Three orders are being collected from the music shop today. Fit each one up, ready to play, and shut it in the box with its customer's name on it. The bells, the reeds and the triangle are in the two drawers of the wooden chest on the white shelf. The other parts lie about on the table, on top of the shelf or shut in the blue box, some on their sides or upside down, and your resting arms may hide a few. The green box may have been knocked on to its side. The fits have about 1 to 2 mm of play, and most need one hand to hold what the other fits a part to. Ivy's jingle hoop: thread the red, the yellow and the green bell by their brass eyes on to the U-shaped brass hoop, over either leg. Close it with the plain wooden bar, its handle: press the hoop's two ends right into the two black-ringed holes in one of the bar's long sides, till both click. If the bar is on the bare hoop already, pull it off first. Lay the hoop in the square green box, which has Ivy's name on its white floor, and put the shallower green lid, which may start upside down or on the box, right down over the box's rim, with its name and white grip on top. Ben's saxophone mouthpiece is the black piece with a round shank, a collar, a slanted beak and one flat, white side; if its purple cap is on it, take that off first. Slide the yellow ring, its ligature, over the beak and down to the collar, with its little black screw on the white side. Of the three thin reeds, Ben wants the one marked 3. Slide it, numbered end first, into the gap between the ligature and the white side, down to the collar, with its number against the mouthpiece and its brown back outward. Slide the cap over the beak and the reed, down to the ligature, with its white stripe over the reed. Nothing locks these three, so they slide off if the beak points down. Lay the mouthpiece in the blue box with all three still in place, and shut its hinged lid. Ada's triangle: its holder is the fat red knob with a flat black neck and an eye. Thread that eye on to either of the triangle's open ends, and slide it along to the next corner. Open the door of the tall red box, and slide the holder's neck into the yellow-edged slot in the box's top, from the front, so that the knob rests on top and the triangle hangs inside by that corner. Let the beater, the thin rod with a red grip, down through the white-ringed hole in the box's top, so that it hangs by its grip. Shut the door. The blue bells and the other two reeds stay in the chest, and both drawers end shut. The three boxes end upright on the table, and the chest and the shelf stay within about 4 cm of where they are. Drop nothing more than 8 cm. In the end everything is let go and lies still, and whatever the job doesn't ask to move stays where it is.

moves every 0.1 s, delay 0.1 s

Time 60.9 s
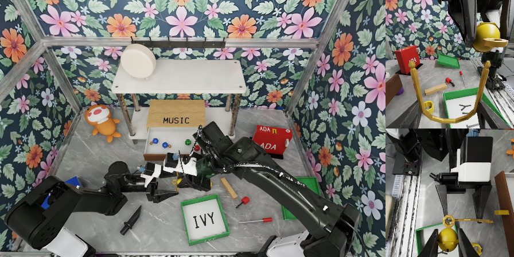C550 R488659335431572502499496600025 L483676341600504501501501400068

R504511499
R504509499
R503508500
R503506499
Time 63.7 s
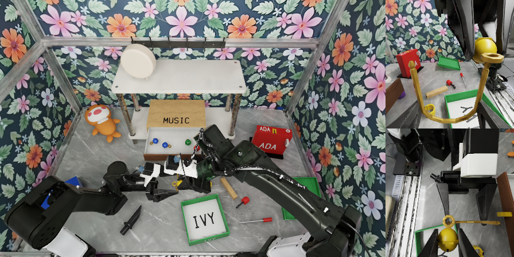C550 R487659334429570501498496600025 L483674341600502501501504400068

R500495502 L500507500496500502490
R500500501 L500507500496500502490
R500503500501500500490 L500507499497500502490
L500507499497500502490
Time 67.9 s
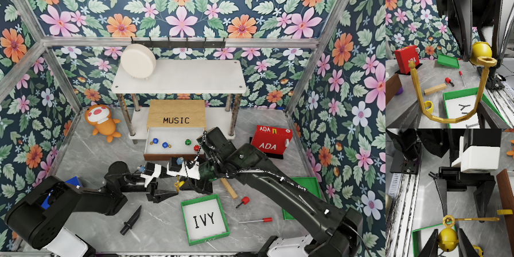C550 R489663335428570502498495600025 L483676341600504501501500400068

R498504500
R498506500
R499505501
R499505500
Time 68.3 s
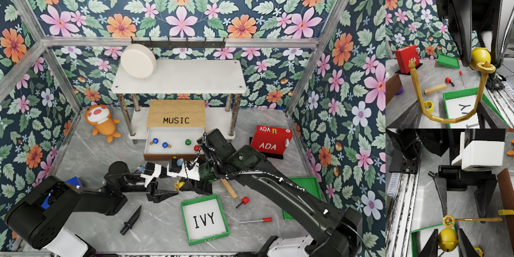C550 R489665335428570503498494600025 L483676341600504501501500400068

R500505499
R500507498
R500504499
hold
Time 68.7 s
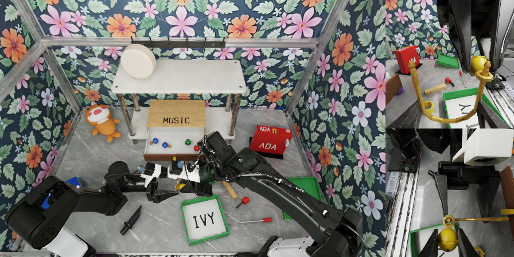C550 R489667335428569503498494600025 L483676341600504501501500400068

hold
hold
hold
R500500499500501499514
R500501500500501499514
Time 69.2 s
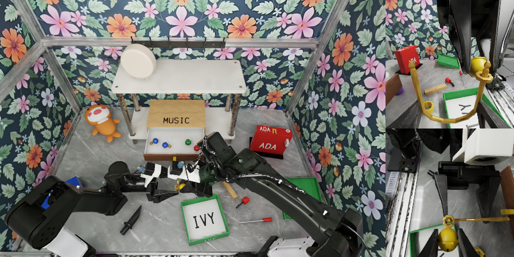C550 R489667335428569503498494600026 L483676341600504501501500400068

R500501500500501499510
hold
hold
hold
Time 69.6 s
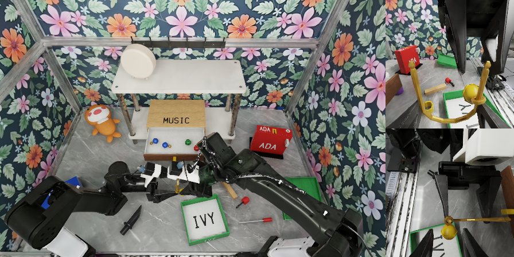C550 R489667334428569503499494600037 L483676341600504501501500400068

hold
hold
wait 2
R509497498498501498500
R517494497496501496500
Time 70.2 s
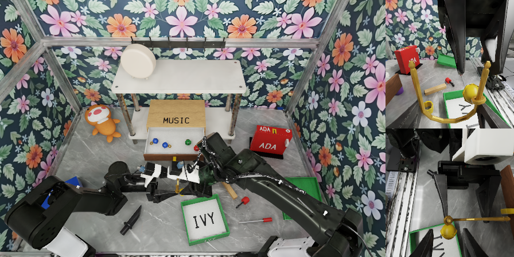C550 R489667335428570504499494600037 L483676341600504501501500400068

R522490509493510493500
R522484522492519492500
R515488539490529490500
R509499550486537487500
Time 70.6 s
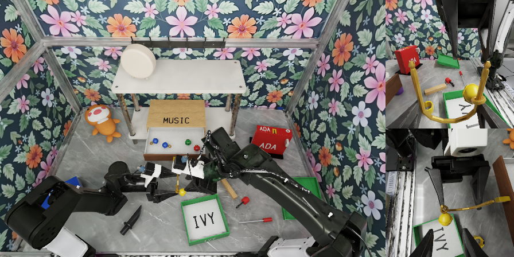C550 R494662339433573510512498599037 L483676341600504501501500400068

R506509555483540484500
R507511556483542484500
R509509555486542485500
R511508554488543486500
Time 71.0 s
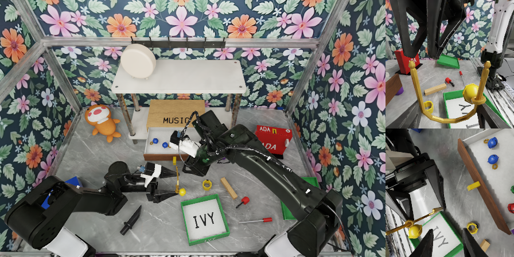C550 R493665354448583519544507589037 L483676341600504501501500400068

R512510553490544486500
R514514552491545487500
R517518549492545487500
R520521546493545487500
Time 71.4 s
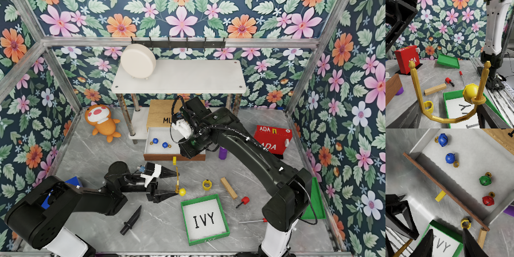C550 R493667370467590529577507564037 L483676341600504501501500400068

R519521543494543487500
R518522541495541487500
R513521538497533490500
R510521535498525492500
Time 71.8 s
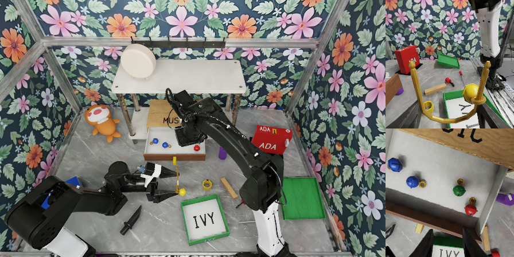C550 R494672383488593534595502530037 L483676341600504501501500400068

R510521523499515494500
R509520515499507496500
R510515507498503496500
R508509507499502497500
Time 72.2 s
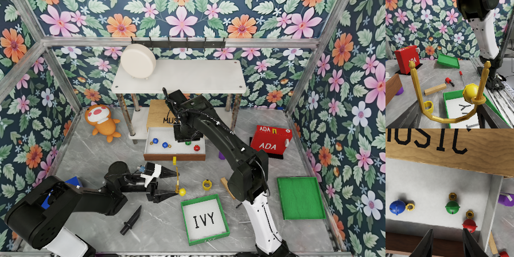C550 R494678389496594533599499517037 L483676341600504501501500400068

R507505507
R507505506
R507505506
R507505506
R506505506
R505504504
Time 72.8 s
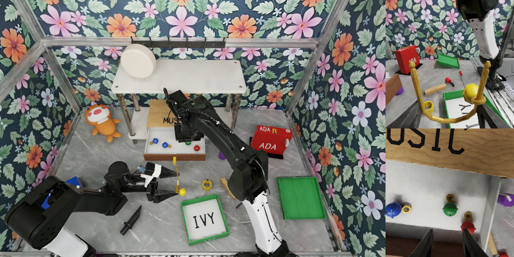C550 R495679390497594533599498515037 L483676341600504501501500400068

R503502501
R502500498
R501499498
hold
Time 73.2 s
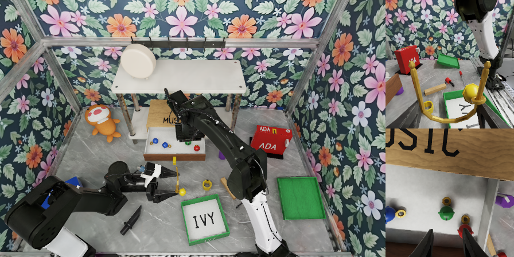C550 R496680391499594533599496514037 L483676341600504501501500400068

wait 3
R496504504502500501500
R493509509503500502500
R493515511503500502500
R494516511503500502500
R495514509
R496511508
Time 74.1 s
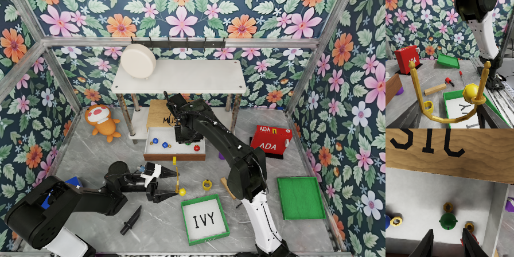C550 R495685392499594533599496514037 L483676341600504501501500400068

R497508508
R498507507502500501500
R499503506
R500504504
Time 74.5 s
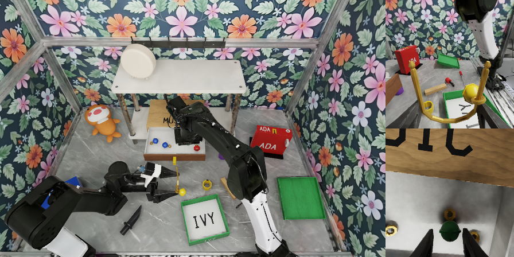C550 R494688393498594534599497514037 L483676341600504501501500400068

R501507503500500500500
R502509502
R501505503
R501505502
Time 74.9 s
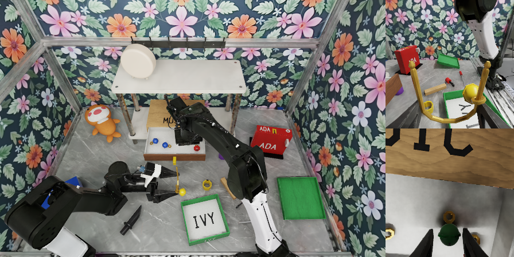C550 R495689394499594534599496514037 L483676341600504501501500400068

R500503502
R500502502
R500501502
R500501502
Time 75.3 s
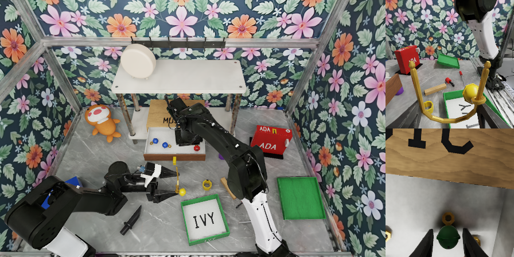C550 R495690394499594533599496514037 L483676341600504501501500400068

hold
hold
R499498501
R499497500
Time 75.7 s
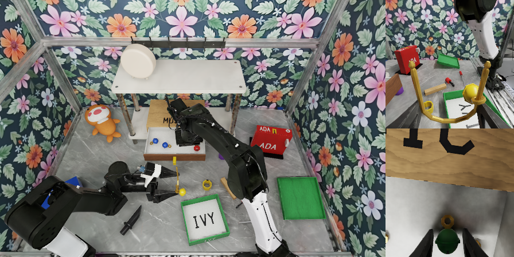C550 R495691394499594533599496514037 L483676341600504501501500400068

R500497500
R500498500
R500498499
R500498499
R500498499
R500498499
R499497500
R499497500
R499497500
R500497500
R500497500
R500497500
R499497500
R499497500
R500497500
R500498500500500500493
R500498500500500500493
R499498500500500500486
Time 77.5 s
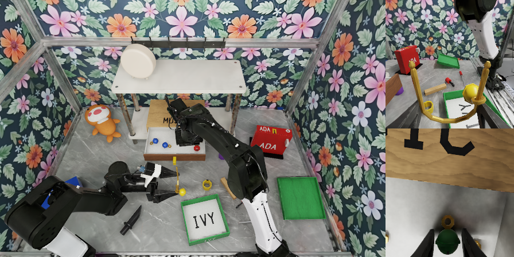C550 R495691394499594534599496514033 L483676341600504501501500400068

R500499500500500500486
R500500500499500500486
R500502499499500500486
R500502500499500500493
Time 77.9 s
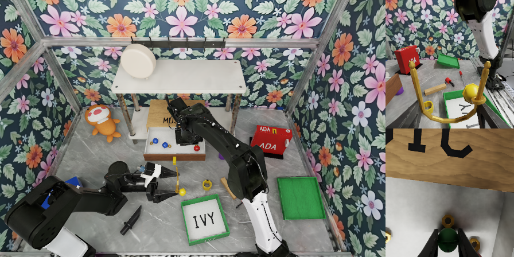C550 R495690394499594534599496514024 L483676341600504501501500400068

R500503500499500500493
R500503500500500500493
R500503500
R500503501
R500503501
R500503500
R500503500
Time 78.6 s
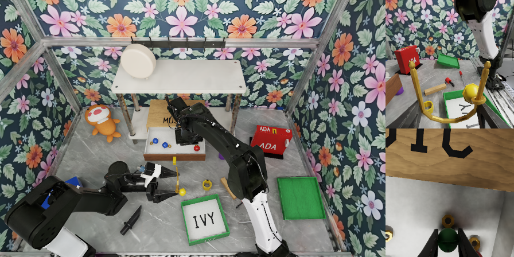C550 R495690394498594534599497514024 L483676341600504501501500400068

R500502500
hold
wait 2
R504495491498500498490
R507489483496500497490
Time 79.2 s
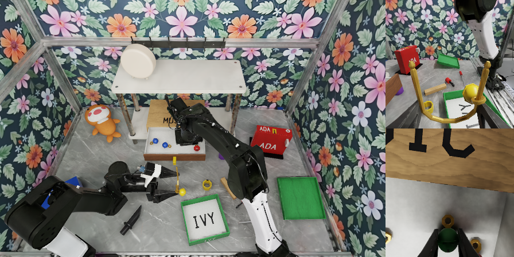C550 R495690394498594534599497514024 L483676341600504501501500400068

R509474476496499497490
R509459473497499498490
R501441474505494502490
R492430474512490507490
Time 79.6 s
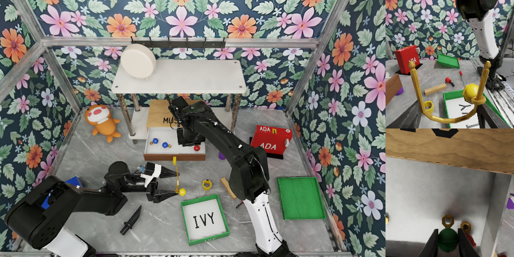C550 R498685390500595531599495515024 L483676341600504501501500400068

R482434460518479510490
R475445451522470511490
R475460442521465509490
R472464443521464510490
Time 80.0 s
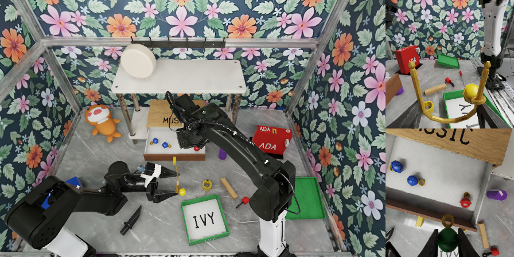C550 R496666375485589544594499533024 L483676341600504501501500400068

R472467445521466510490
R473468445520467511490
R476479456517473510490
R479490466513479509490
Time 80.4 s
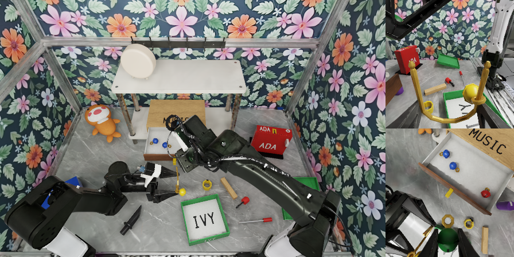C550 R491657355461578550578498563024 L483676341600504501501500400068

R485507483507488505490
R490518492502495501490
R490513500
R490504501
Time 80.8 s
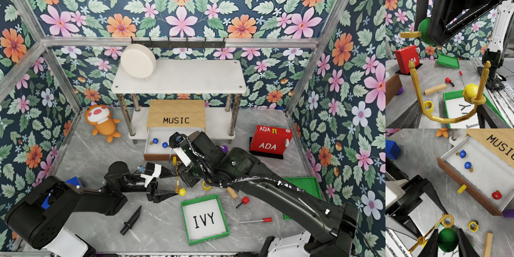C550 R491660348454574549570496571024 L483676341600504501501500400068

R489496502502498503490
R489496501502498503490
R490497501501498503490
R490498501501498502490
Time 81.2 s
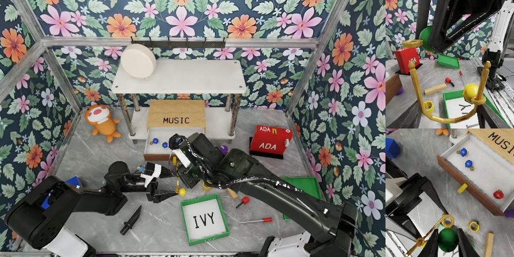C550 R490660348454574549570496572024 L483676341600504501501500400068

R492499501
R494500500
R495501501
R497502501
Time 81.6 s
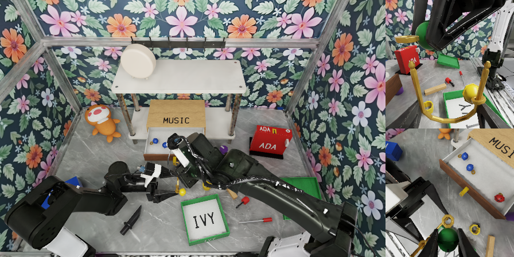C550 R489659348452572550569496572024 L483676341600504501501500400068

R498501501
hold
R500498500
R500497500
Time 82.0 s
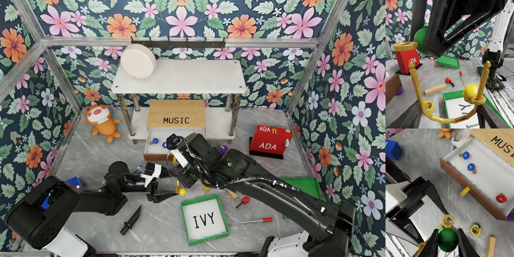C550 R488660348452573549569496573024 L483676341600504501501500400068

R500497500
R500497500
R500497500
R500498500
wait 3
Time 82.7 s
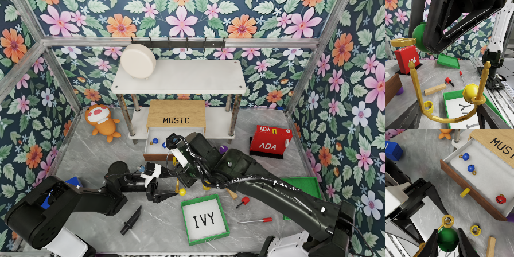C550 R488660348452572549569496573024 L483676341600504501501500400068

R500502500
R500504501501501501490
R500507500
R501509500
R502512499
R503511499
R502508500
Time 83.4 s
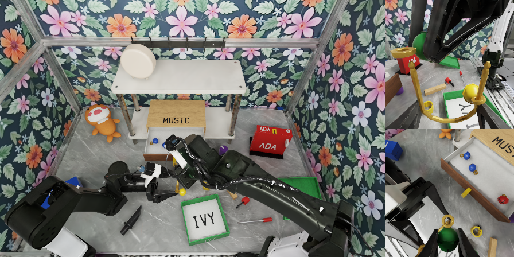C550 R487662348452572549568496573024 L483676341600504501501500400068

R502506500
R502507500
R502510500
R503509499
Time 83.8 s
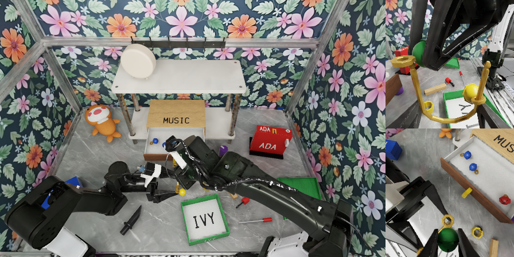C550 R487663349451572549569496573024 L483676341600504501501500400068

R504510499
R505513498499500499490
R506515498
R506516498
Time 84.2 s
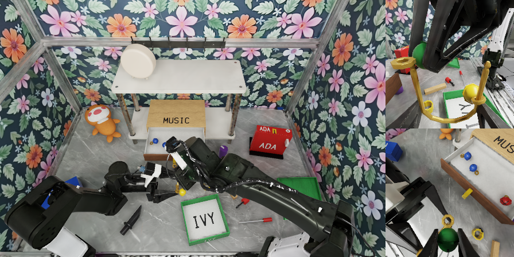C550 R487664349450571550569496573024 L483676341600505501501500400068

R506515498498501497490
R506515497498501497490
R507515498498501497490 L500498500
R507515498498501497490
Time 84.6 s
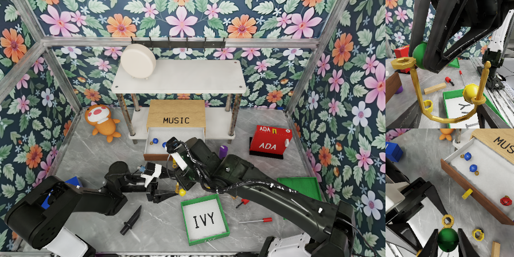C550 R487664349450570551569497573024 L483677341600505501501499400068

R507515498498501497490 L500498500
R507515498498501496490
R507514498498501496490 L500498500
R506513497497501496490 L500497500
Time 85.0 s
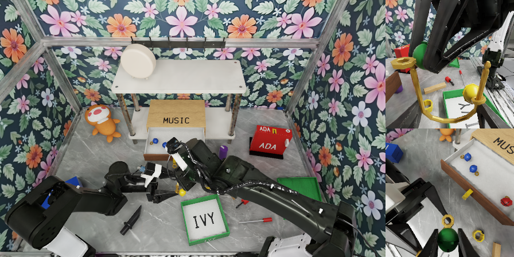C550 R487664349449569551569497573024 L483677341600505501501498400068

R506512497497500496490 L500496500
R506511497497500496490 L500495500
R505510497497500496490 L500495500503500498490
R505509496497500496490 L500495500503500498490
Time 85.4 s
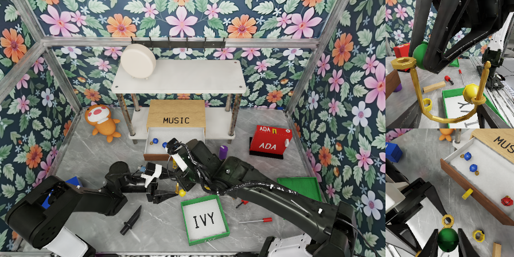C550 R487665349449569551569497573024 L483678341600506501501497400068

R505509496497500496490 L500495500503500498490
R505509497497500496490 L500494501503500498490
R504508497498500497490 L500494501503500498490
R504508497498500497490 L500494501504500498490
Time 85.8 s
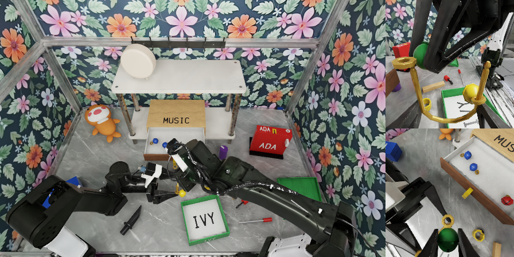C550 R487665349450570551569496573024 L483678341600506501501497400068

R504508497498500497490 L500494501504500498490
R504507498498500497490 L500494501504500499490
R504508497498500497490 L500494500503500499490
R504508497498500497490 L500495500503500499490
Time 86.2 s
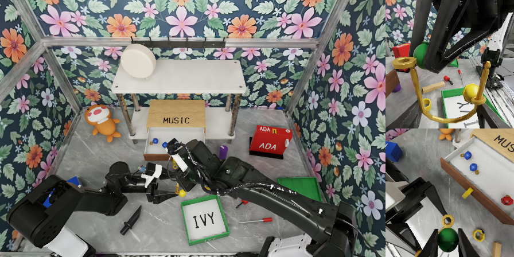C550 R487665349450570551569497573024 L483678341600505500501497400068

R504508497498500497490 L500495500503500499490
R507505496496500495490 L500495500503500499490
R509502495495500494490 L500495500
R507491496496500495490 L500495500
R504482498497500496490 L500496500
R497478503501500501490 L500503502497499501490
R494472508505501506490 L500516504490498505490
